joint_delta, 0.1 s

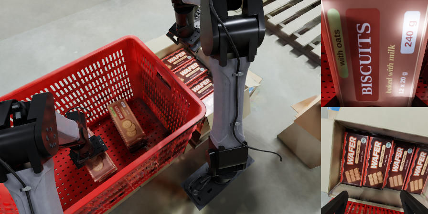R joints -25 124 97 -54 12 53, 394 -420 361, 5 -24 -97, -98 -19 -1, 81. L joints -21 145 68 -7 -1 -22, 344 73 120, 9 -1 -100, 0 -100 1, 76. Camera -6 2 911, 40 -30 -87, -60 -80 0

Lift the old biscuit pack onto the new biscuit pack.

R502561461578534585499 L492519517523482488495
